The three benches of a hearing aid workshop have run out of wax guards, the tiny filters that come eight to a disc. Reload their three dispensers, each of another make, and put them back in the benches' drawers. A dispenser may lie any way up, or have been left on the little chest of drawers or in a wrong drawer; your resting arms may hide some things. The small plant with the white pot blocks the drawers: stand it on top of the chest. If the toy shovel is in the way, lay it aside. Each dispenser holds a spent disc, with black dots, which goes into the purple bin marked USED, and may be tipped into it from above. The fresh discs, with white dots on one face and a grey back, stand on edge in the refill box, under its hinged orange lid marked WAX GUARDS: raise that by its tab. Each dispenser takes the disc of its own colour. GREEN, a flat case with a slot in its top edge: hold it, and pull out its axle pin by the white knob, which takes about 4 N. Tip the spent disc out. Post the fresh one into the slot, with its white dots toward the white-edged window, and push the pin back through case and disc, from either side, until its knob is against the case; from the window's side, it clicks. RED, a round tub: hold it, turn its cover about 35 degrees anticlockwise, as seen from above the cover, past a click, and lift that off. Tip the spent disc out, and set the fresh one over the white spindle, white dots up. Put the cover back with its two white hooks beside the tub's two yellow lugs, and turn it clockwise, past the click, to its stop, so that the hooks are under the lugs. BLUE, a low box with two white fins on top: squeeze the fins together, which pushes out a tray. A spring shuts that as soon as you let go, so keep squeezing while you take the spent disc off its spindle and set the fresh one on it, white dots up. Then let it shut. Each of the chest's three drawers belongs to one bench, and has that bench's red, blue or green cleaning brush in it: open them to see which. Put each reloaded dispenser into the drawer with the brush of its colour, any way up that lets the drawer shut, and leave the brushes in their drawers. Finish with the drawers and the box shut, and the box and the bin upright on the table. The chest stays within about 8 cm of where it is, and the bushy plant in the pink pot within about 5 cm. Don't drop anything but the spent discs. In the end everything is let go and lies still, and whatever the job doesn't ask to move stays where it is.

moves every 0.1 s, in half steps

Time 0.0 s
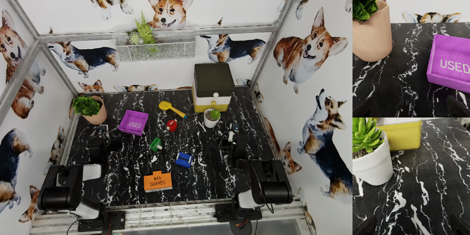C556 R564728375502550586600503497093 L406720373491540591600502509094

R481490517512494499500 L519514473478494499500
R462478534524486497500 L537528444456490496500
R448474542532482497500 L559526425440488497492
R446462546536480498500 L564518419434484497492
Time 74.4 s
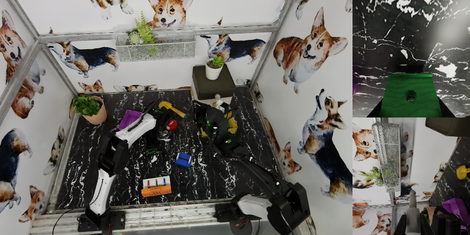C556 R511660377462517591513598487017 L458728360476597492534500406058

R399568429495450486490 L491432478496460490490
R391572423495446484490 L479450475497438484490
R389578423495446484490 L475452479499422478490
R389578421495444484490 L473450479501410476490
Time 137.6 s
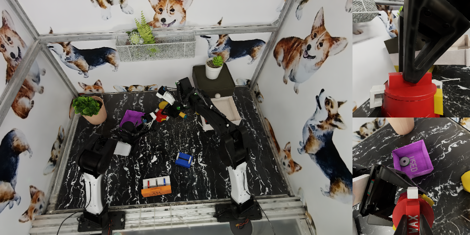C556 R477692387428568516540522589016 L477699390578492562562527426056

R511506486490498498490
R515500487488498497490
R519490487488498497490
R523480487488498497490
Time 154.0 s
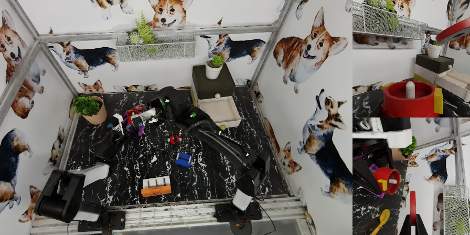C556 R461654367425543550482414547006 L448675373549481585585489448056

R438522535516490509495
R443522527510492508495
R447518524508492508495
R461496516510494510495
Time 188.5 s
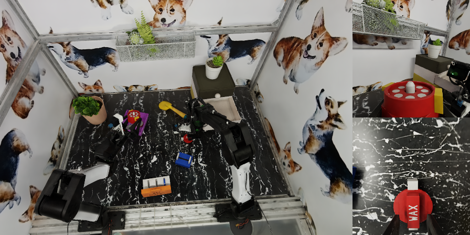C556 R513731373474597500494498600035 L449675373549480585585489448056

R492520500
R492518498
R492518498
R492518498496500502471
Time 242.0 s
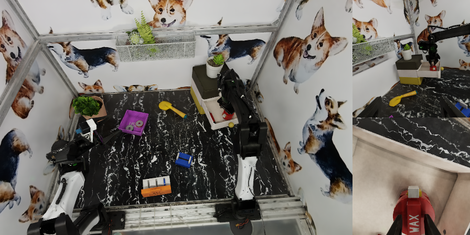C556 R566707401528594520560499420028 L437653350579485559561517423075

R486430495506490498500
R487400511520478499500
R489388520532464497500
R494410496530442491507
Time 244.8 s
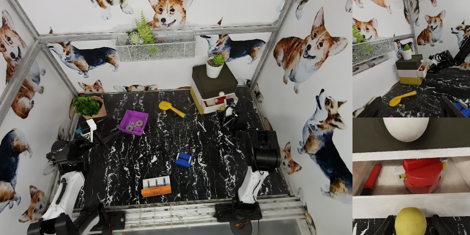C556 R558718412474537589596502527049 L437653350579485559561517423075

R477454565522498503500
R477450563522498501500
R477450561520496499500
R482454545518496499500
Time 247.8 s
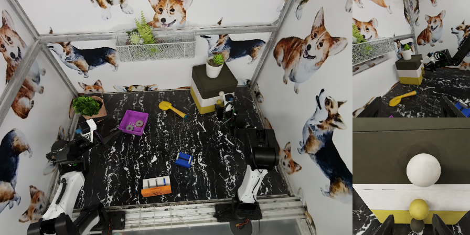C556 R554708416470524592595500531049 L437653350579485559561517423075

R516468465486504499500
R511462468486504497500
R511462476486504497500
R511460482490504498500
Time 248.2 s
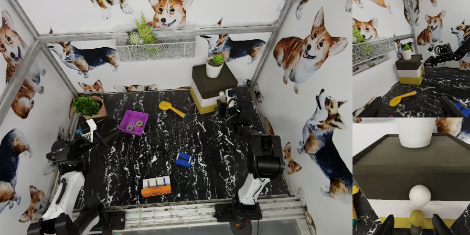C556 R555696414469521593595499532049 L437653350579485559561517423075

R511486482488504497500
R511516480484504499500
R513536481480506499500
R513538481480506499500
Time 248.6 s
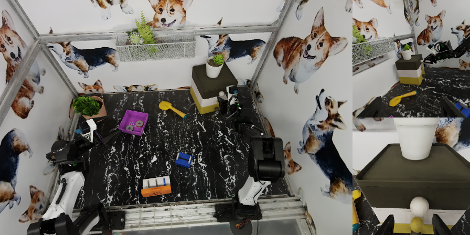C556 R555692414469520593595499532049 L437653350579485559561517423075

R513534483482506499500
R513532483484506497500
R511528484486506497500
R509524486488504497500
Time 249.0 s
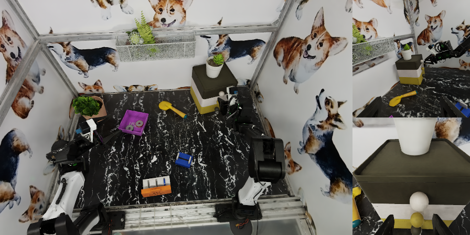C556 R555693413469524592595500532049 L437653350579485559561517423075

R507522488490504500500
R506520492492502500500
R504514496
R502504500
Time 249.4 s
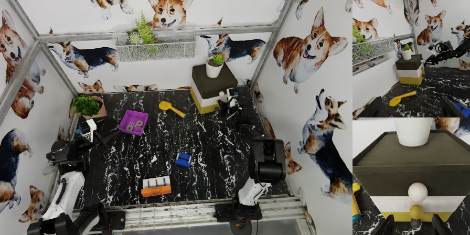C556 R556696412471528591595501530049 L437653350579485559561517423075

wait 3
R501500516502502500500
R505502528500504500500
R502502544
R497502558
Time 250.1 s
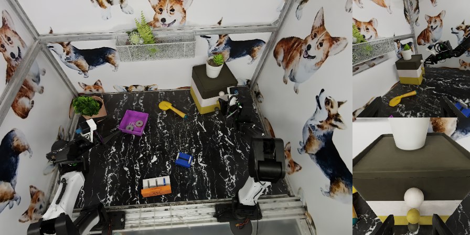C556 R557695414472527592596500529049 L437653350579485559561517423075

R489508560
R486512553498498502500
R484514537
R485514523
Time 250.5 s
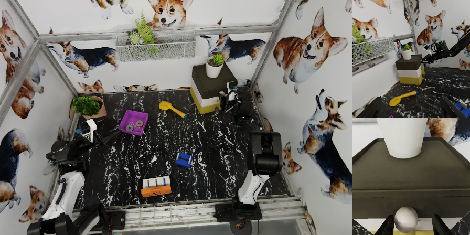C556 R557694421473526593596499528049 L437653350579485559561517423075

R487514513
R489512512
R489512512498498502472
R489512512498498502472
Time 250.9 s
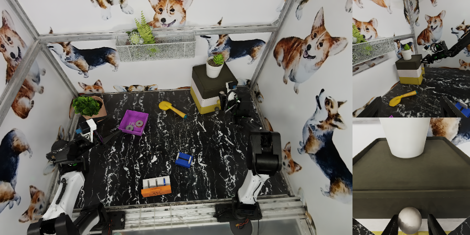C556 R556695422472526592596500529037 L437653350579485559561517423075

R494510510498500502485
R500510508498502500493
R504510506498502500493
R504510504498502500493
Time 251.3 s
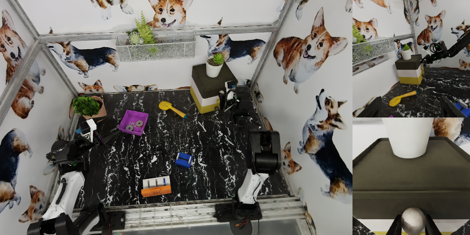C556 R555695423471526592595500530029 L437653350579485559561517423075

R504510502
R504510500
R504510500
R502510500
R502510500
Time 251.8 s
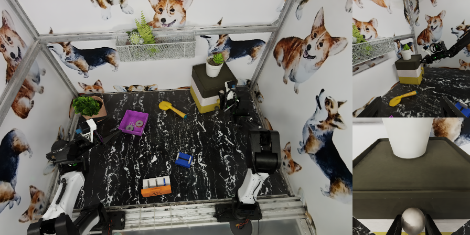C556 R555695423471526592595500530029 L437653350579485559561517423075

R502510498
R502510498
R502508498
R502508498
R502508498
R502508498
R502508498
R502508498
R511502468
R519498441496498498490
R520512415486498497490
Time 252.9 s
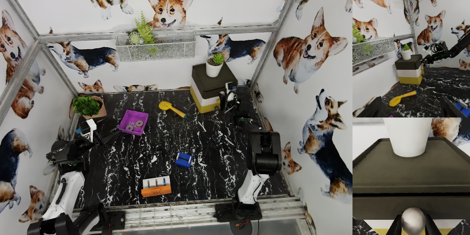C556 R556695420472525593596499529029 L437653350579485559561517423076

R518526401474496497490
R518532401466494494490
R518538401460494494490
R519536397458494494490
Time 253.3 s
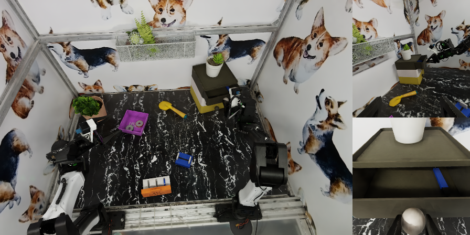C556 R559695410473532591596499528029 L437653350579485559561517423076

R519536393456494494490
R519532393458494494490
R519530395458494494490
R518526401462494494490
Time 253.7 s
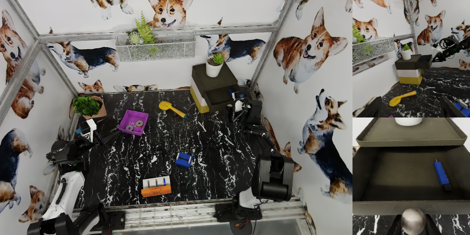C556 R563695397475547585596499529029 L437653350579485559561517423076

R516522407466496494490
R516514421474498497490
R515506433480498497490
R510506448484498499490
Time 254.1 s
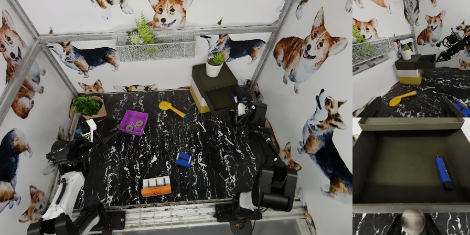C556 R566695390476554581596498529029 L437653350579485559561517423076

R506506460488498501490
R503506468490498502490
R503506472492498502490
R503504472492498502490
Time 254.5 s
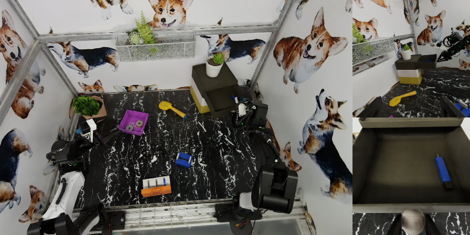C556 R566695389476555580596498529029 L437653350579485559561517423076

R503502474494498502490
R501504476494498502490
R499504484
R496506490
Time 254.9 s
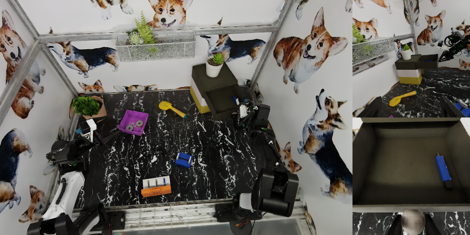C556 R567695386476557579596499530029 L437653350579485559561517423076

R494506494
R494504496
R494504498
R494504500
R496504500
R496504500
R496504500
R496504500
R498504500
R498504500
R498504500
R498504500
R498504500 L514522509470498489495
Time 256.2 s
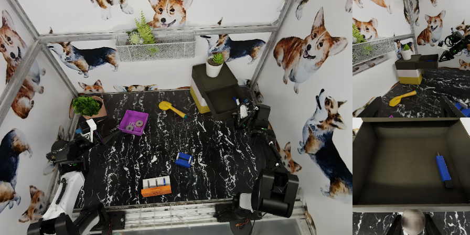C556 R567695385476557579596499530029 L437654350579485559561516423075

R498504500 L527542515443498477495
R498504500 L539562520419498472494
R498504500 L543570520409496470500
L545582520401492474500
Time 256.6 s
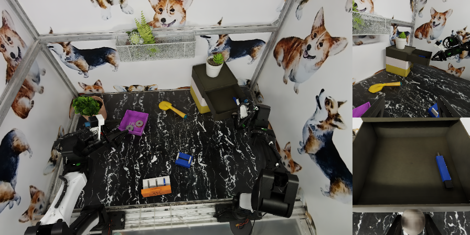C556 R567695385476557579596499530029 L444662352579497561559481422069

L549594514397490477500
L552596502397488485488
L554598494396488491488
L555602482396486499493
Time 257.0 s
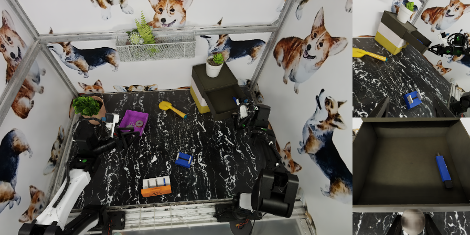C556 R567695385476557579596499530029 L454675352579521557558443442057

L555604472398486507500
L554604458401484518490
L550604448405482526491
L543602438408480536494
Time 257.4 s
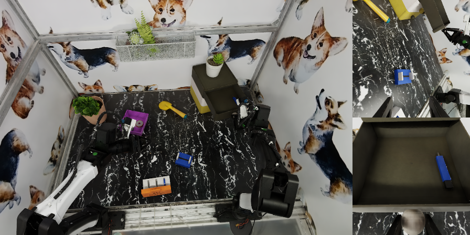C556 R567695385476557579596499530029 L465689345575552542564428475048

L535602431412480544500
L525596423420478552500
L518588417425480561500
L510578412435480567489
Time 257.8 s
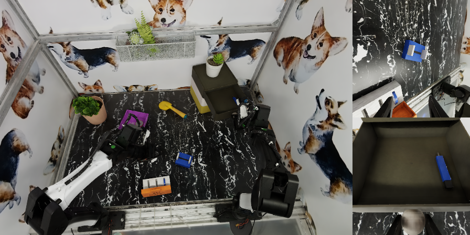C556 R567695385476557579596499530029 L474702334557580519581442504044

L506568414443482572490
L498560416455486572495
L492552420463488572500
L487544427471492569491
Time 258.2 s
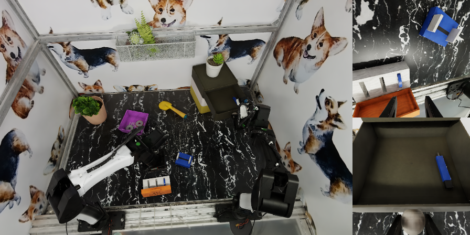C556 R567695385476557579596499530029 L479709323532595501594468513037

L485538435477494565492
L490532448484496555493
L492530456488498546500
L487520471493498532500
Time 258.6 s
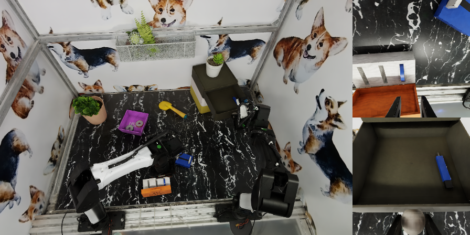C556 R567695386476557579596499530029 L483714314507599492599494513026

L481510483495496522500
L476504491497496516500
L478504493497496514500
L480504493497498512500
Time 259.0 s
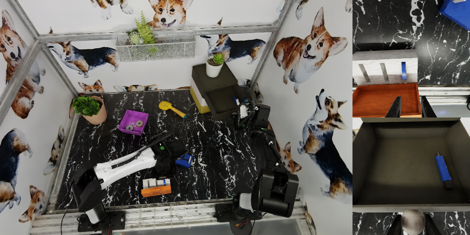C556 R567695386476557579596499530029 L482715313503600492599498514026

L482504493497498512500
L486504493498498510500
L490504496498498508500
L494504498
